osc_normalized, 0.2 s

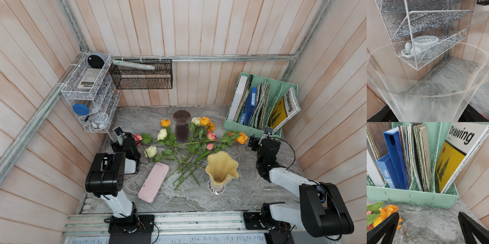R 359 -359 152, 87 -40 -29, -38 -92 12, 92. L 394 423 136, 73 67 -13, 66 -74 -9, 69. Camera -130 68 895, 63 -1 -77, -2 -100 -1

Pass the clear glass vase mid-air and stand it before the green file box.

[-0.029, 0.034, 0.112, 0.003, 0.033, 0.122, -1.00, -0.067, -0.079, 0.170, 0.006, -0.004, -0.197, -0.36]
